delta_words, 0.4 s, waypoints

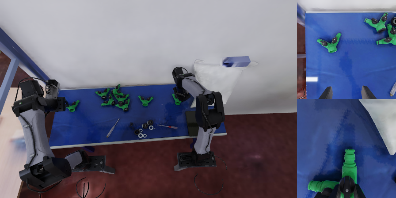R 210 903 480, 18 98 10, 46 1 -89, 19. L -441 718 349, -1 88 48, 100 -1 4, 41. Camera 951, 0 89 46, 100 0 0

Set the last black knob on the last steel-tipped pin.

R down 6 near 1 tipnear 1 close 3 L tipaway 0 open 1
